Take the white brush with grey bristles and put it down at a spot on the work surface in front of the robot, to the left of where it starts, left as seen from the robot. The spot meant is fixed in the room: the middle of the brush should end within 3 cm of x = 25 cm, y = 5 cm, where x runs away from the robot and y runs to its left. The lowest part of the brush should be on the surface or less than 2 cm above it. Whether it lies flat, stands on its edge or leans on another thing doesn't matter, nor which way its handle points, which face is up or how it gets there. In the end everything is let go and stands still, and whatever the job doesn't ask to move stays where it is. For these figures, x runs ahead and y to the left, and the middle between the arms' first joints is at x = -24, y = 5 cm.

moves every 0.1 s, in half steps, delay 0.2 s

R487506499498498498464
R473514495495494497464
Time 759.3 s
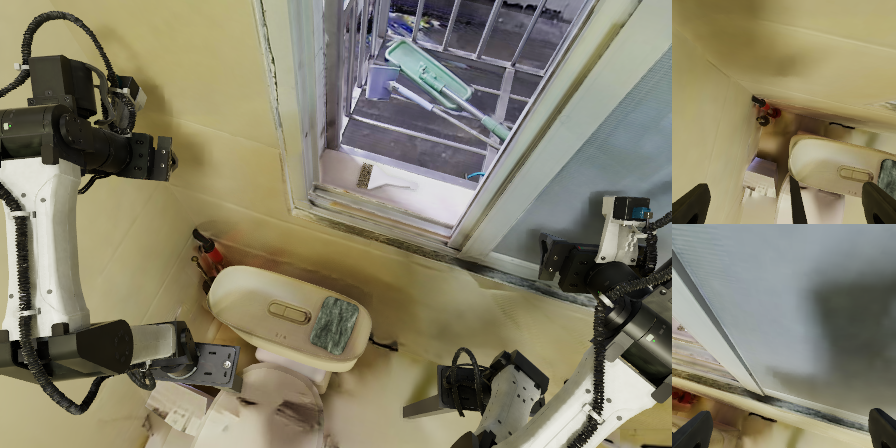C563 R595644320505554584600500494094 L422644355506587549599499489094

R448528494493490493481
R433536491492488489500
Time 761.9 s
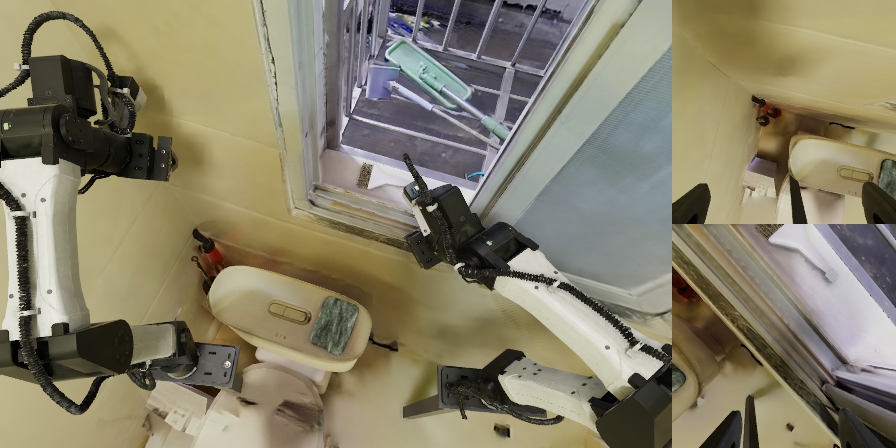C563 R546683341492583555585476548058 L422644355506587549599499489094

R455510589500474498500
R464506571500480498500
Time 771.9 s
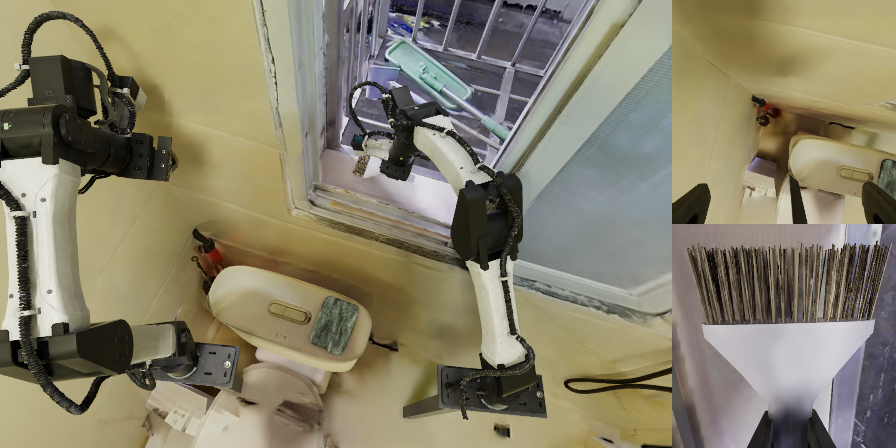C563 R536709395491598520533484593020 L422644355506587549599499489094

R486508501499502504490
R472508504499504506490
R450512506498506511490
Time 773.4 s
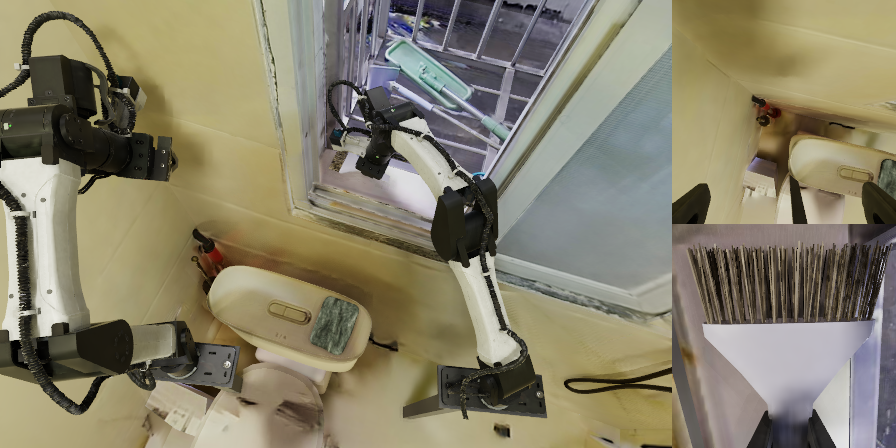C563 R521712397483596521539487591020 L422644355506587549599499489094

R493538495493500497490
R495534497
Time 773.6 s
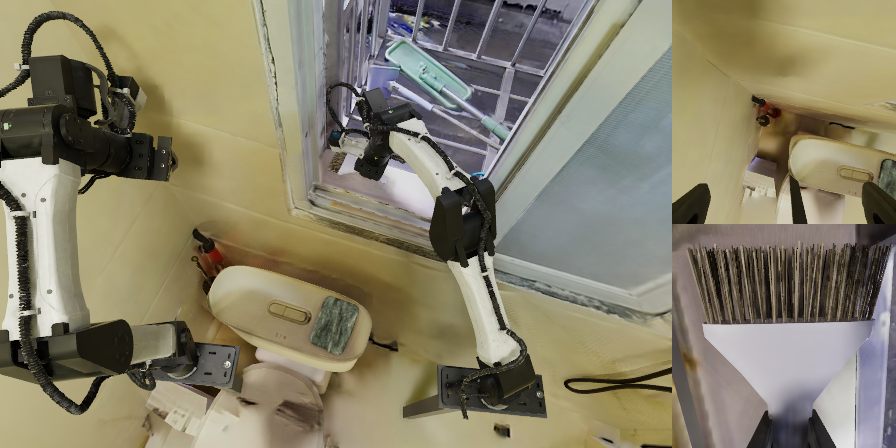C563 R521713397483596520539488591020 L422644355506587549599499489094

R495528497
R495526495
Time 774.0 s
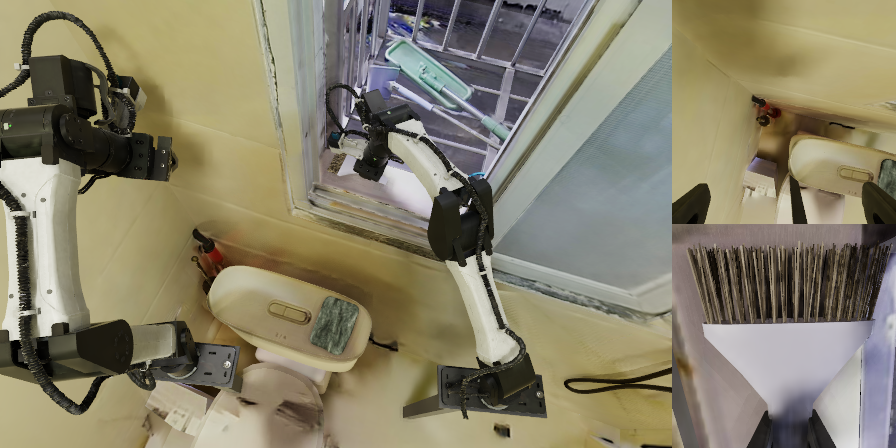C563 R521714397484597520539488591020 L422644355506587549599499489094

R495524495
R497516495
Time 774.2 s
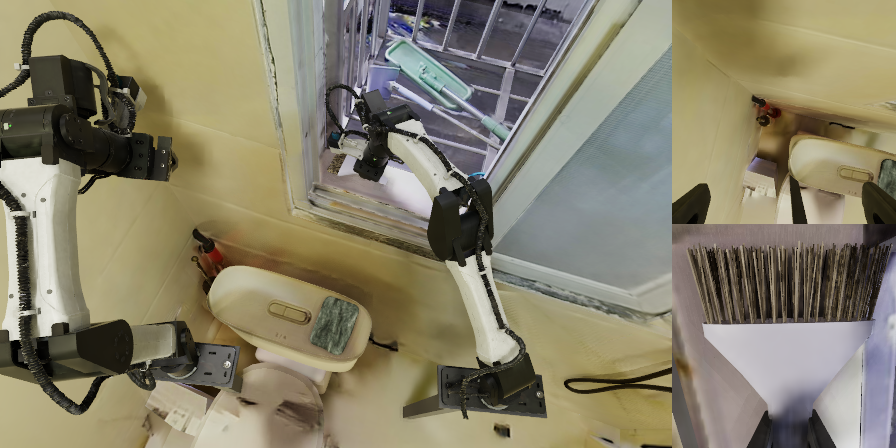C563 R520715397484597519539488591020 L422644355506587549599499489094

R497510496
R499510496
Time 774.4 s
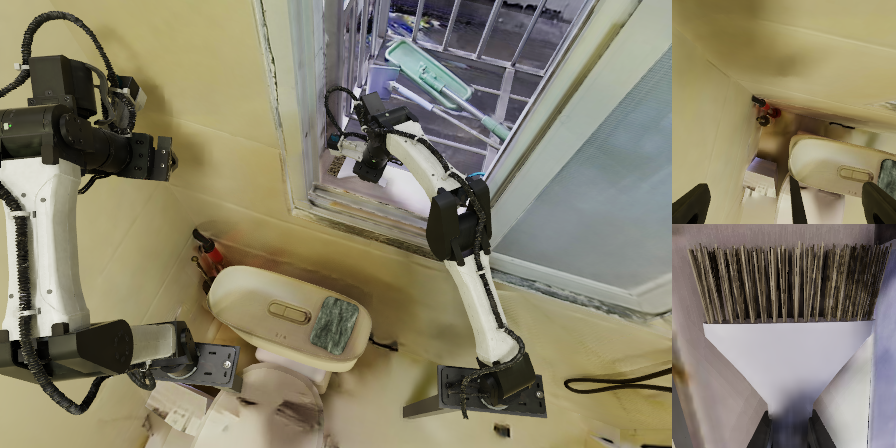C563 R520716397484597519539489591020 L422644355506587549599499489094

R499508496
R499508496
R499508496
R500508498
R499508496
R501508496
R502508498
R501508496
R501508496498500498526
R501508496498500498526
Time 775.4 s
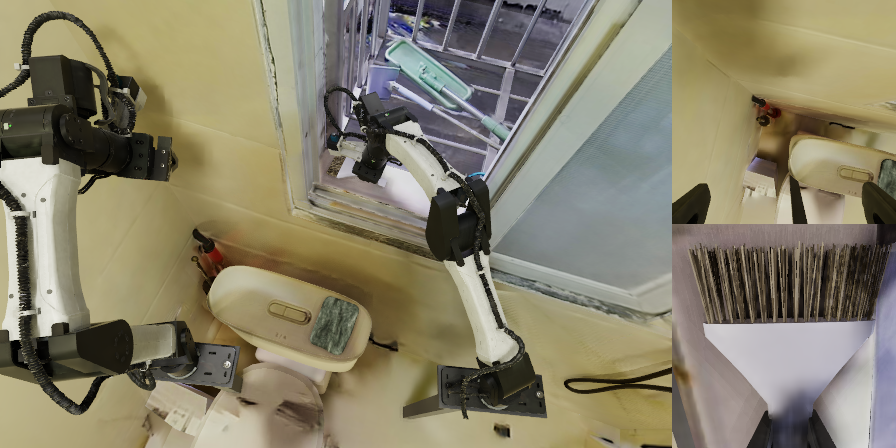C563 R520716397484597519539489591020 L422644355506587549599499489094

R502508498500500500521
R500500500
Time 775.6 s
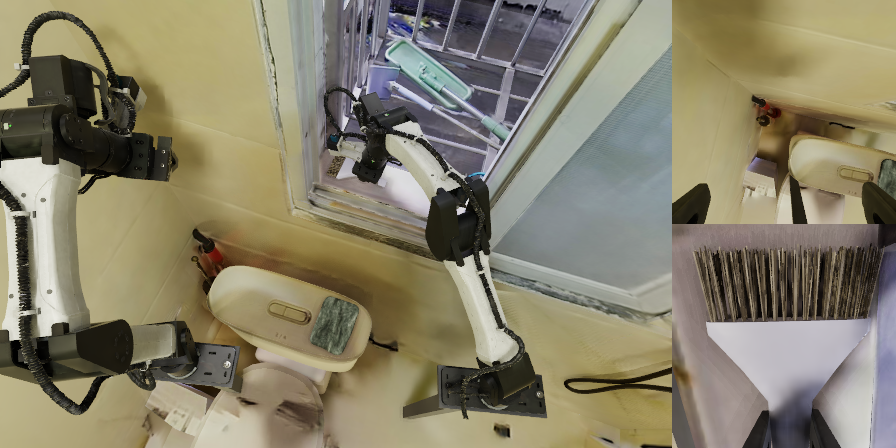C563 R520716397484597519540489591033 L422644355506587549599499489094

R500500500
hold
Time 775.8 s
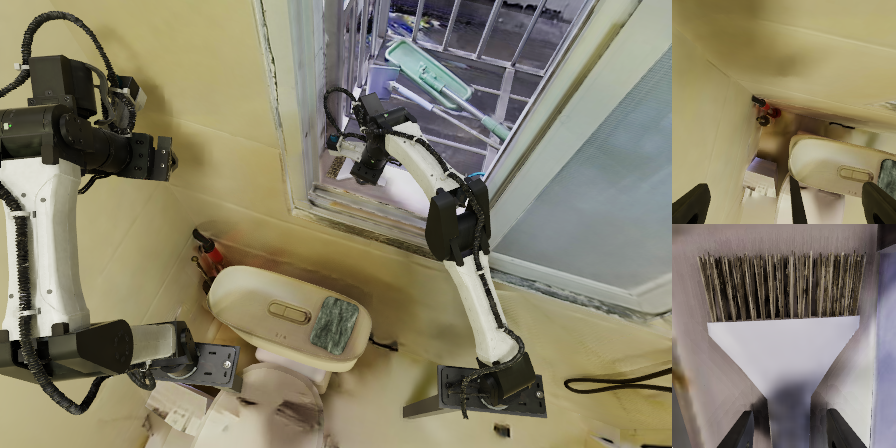C563 R520717397484597519540489591044 L422644355506587549599499489094

hold
R499484504504500501500
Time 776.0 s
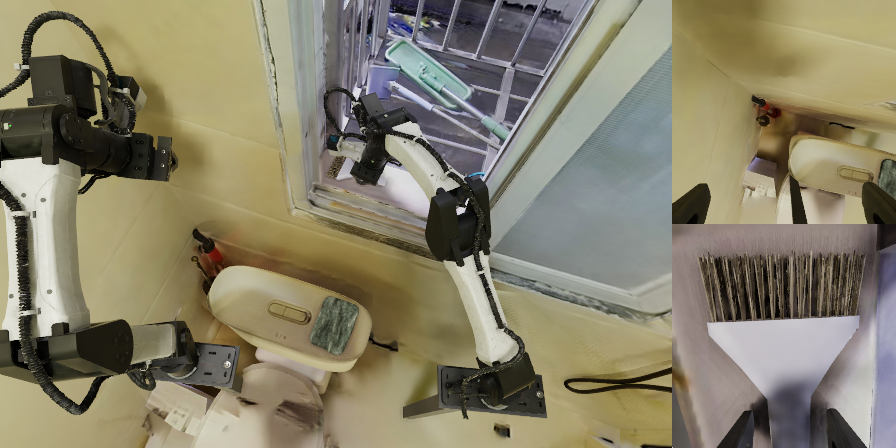C563 R520717397484597519540489591044 L422644355506587549599499489094

R497470507507500503500
R497450517513500505500
R499430525520502508500
R509412502521506512500
R517394482521512514500
R522376467524514516500
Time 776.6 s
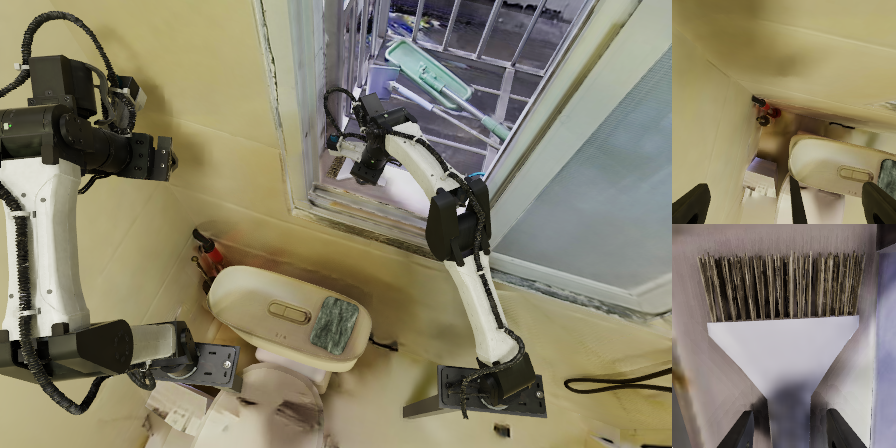C563 R520717397484597520540488591044 L422644355506587549599499489094

R518356478532518518500
R507352503539514519500
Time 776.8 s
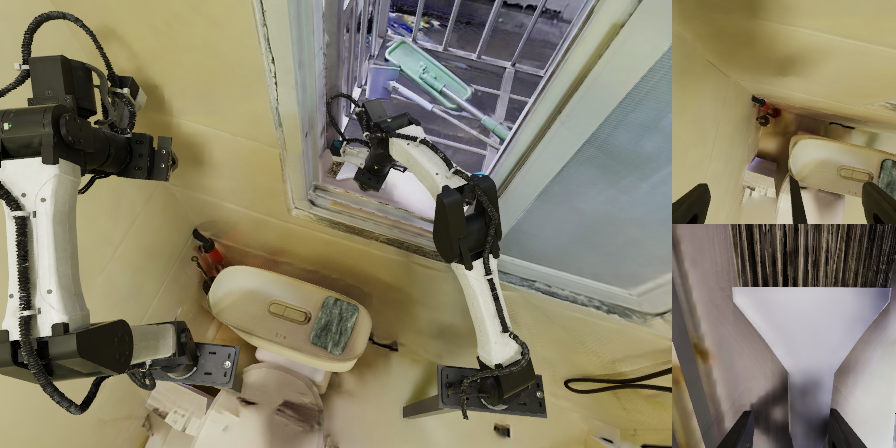C563 R523716391485598516542492590044 L422644355506587549599499489094

R500364512536512517500
R495394524531508514500
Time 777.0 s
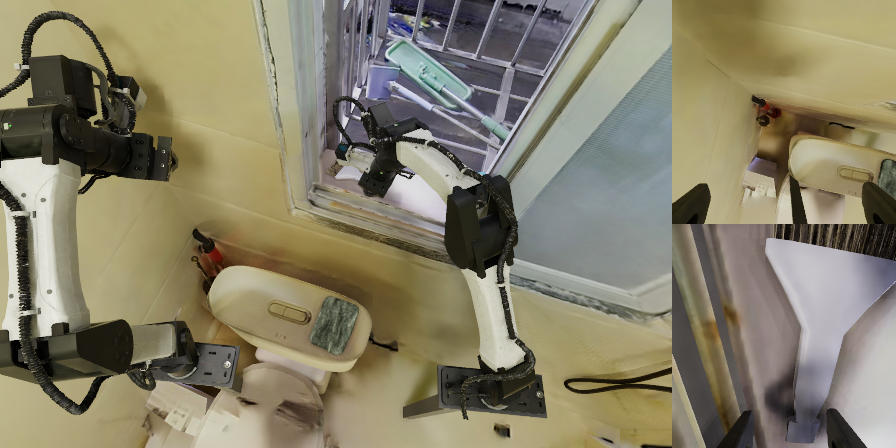C563 R525712386485597518546491588044 L422644355506587549599499489094

R497418525527506511500
R497424527524504509500
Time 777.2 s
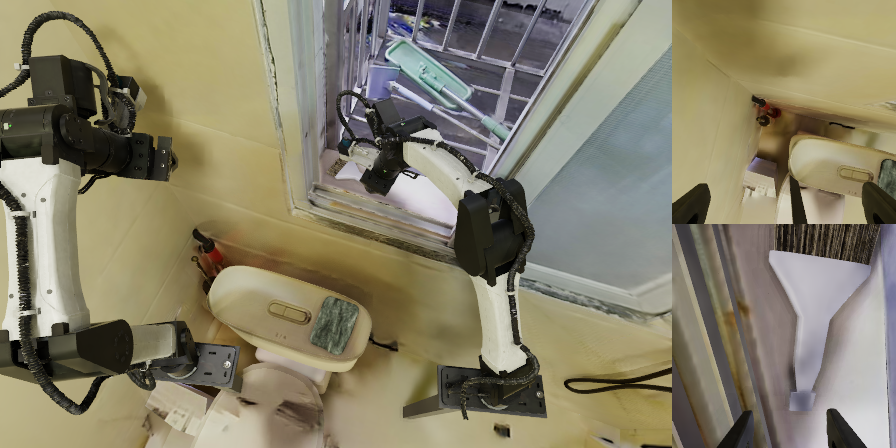C563 R525707385483596522548489587044 L422644355506587549599499489094

R498420529524502509500
R498418531526502509500
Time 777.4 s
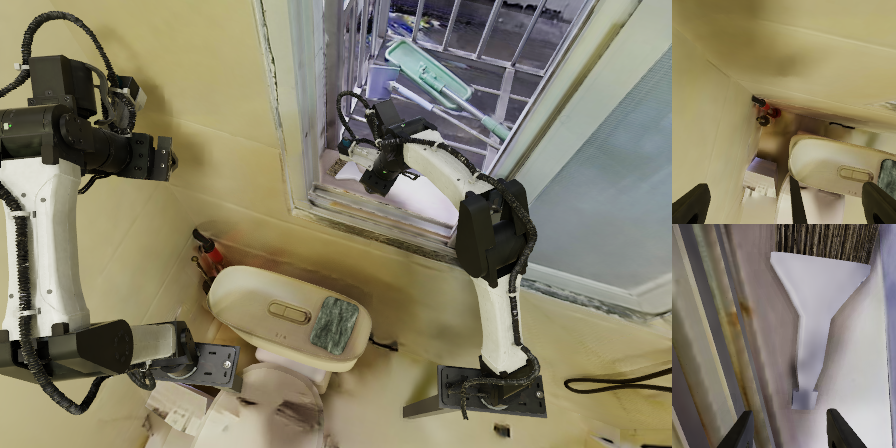C563 R525707384483596522549489586044 L422644355506587549599499489094

R498418531526502509500
R498422529524502509500
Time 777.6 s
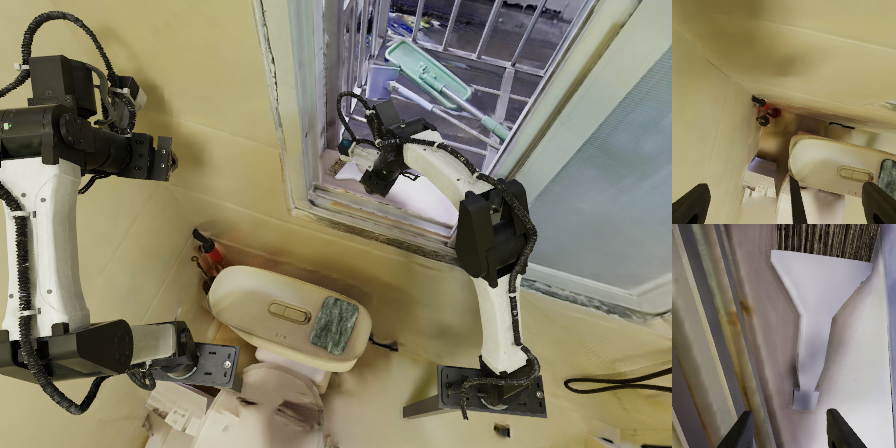C563 R525707384482596522549489586044 L422644355506587549599499489094

R501434522520502506500
R503458516513502503500
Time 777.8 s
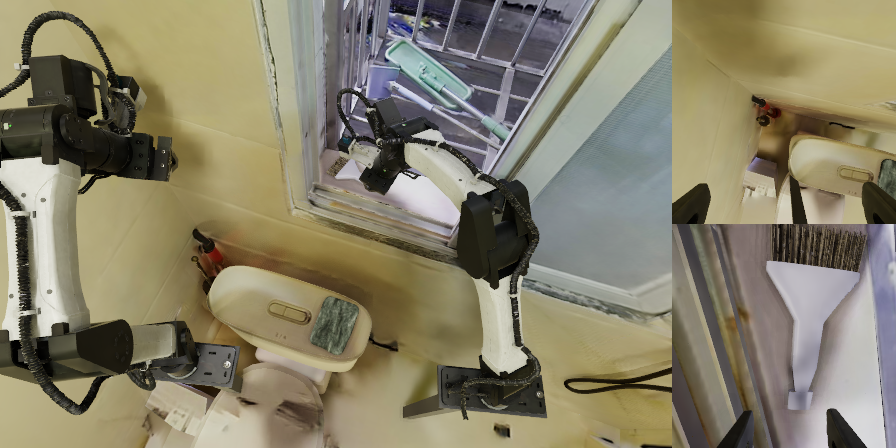C563 R524704386481595526550487586044 L422644355506587549599499489094

R506484509506502501500
R507500507
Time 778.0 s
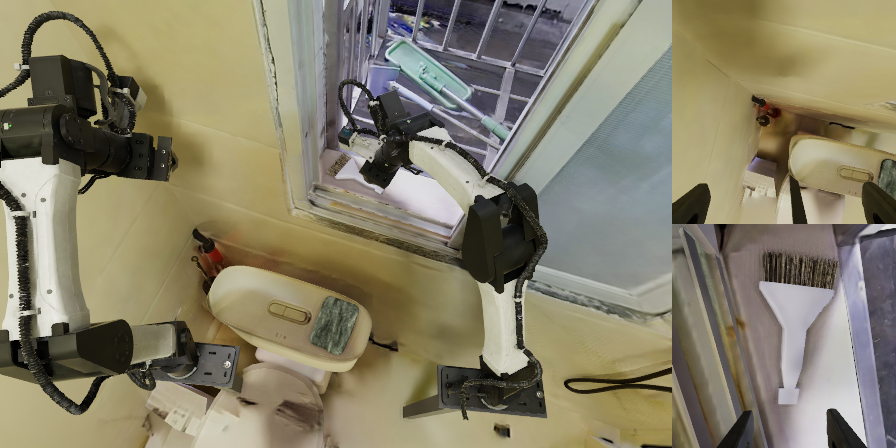C563 R523698387478593531550483585044 L422644355506587549599499489094

R507502503
R504504501
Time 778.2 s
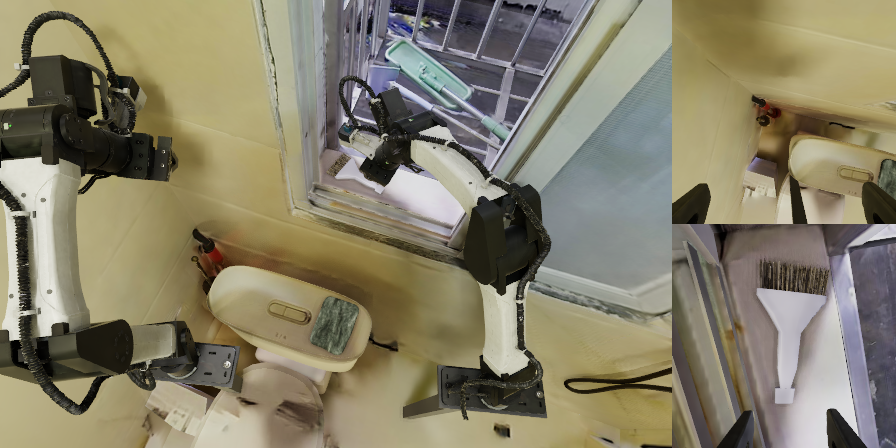C563 R523697388478592532550482585044 L422644355506587549599499489094

R502504500
R502504500
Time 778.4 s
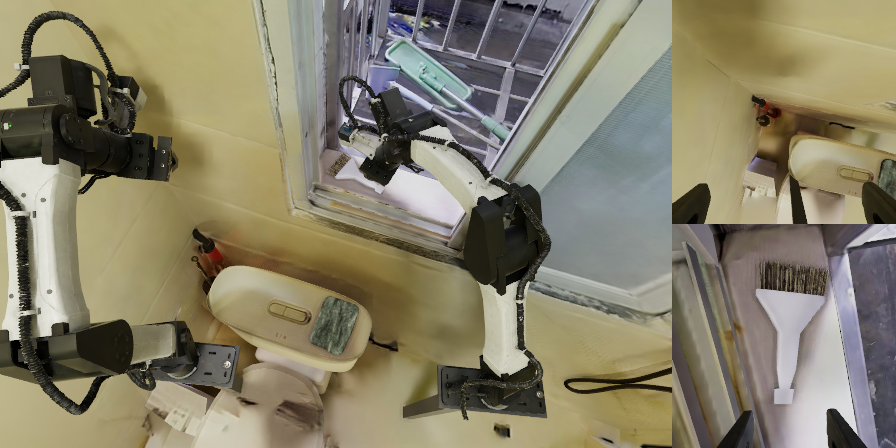C563 R523696388478592533550482585044 L422644355506587549599499489094

hold
hold
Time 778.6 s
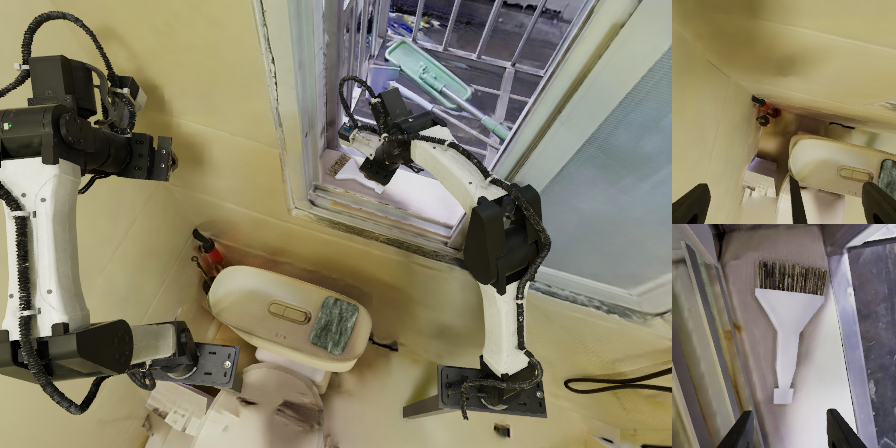C563 R523696388478592533550482585044 L422644355506587549599499489094

hold
hold
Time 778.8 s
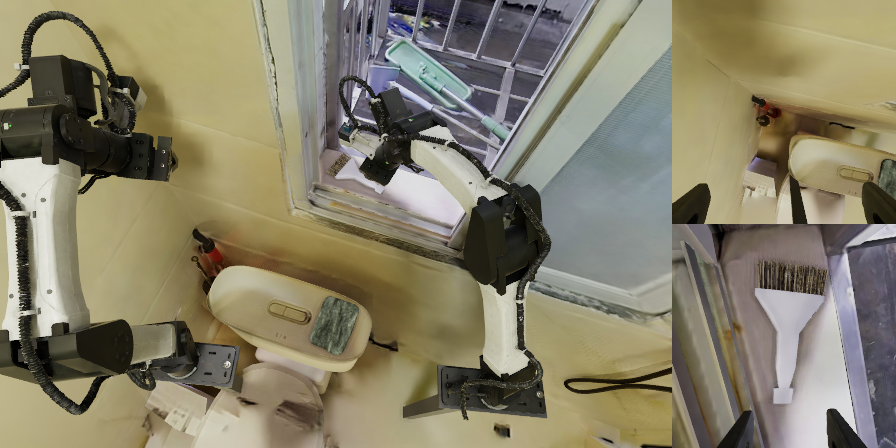C563 R523696388478592533550482584044 L422644355506587549599499489094

hold
hold
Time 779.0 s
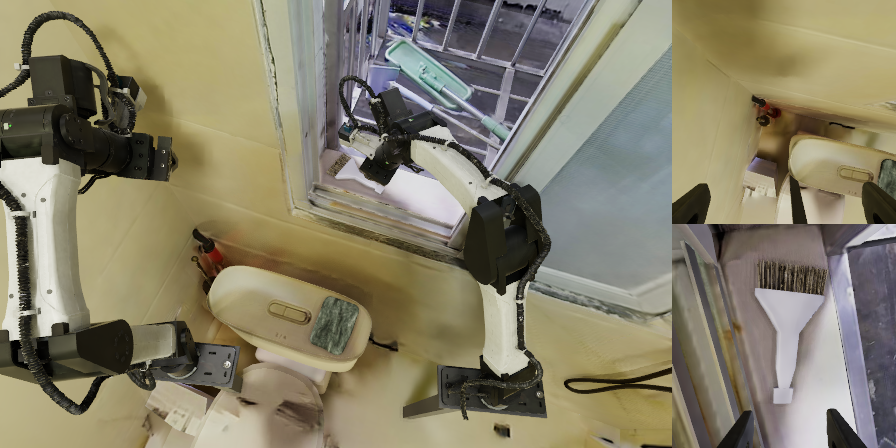C563 R523696388478592533550482584044 L422644355506587549599499489094

hold
hold
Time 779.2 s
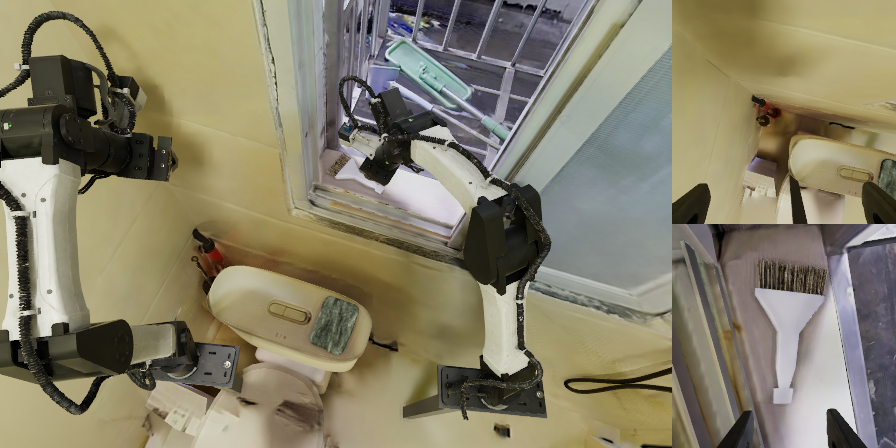C563 R523696388478592533550482584044 L422644355506587549599499489094

hold
hold
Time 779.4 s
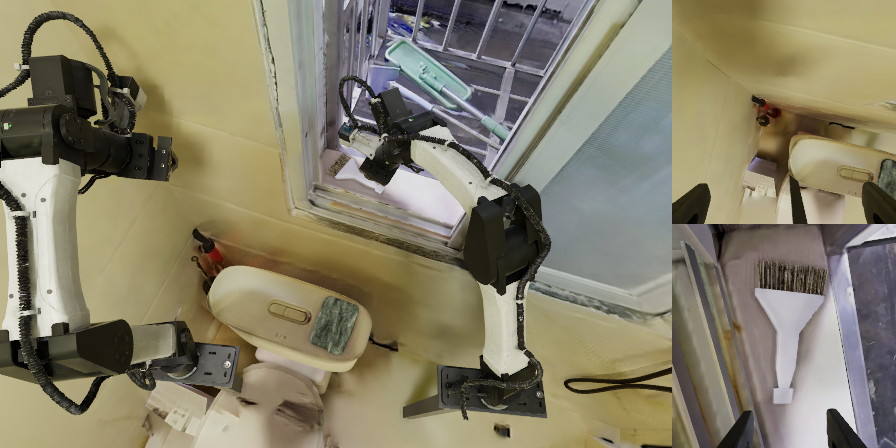C563 R523696388478592533550482584044 L422644355506587549599499489094

done
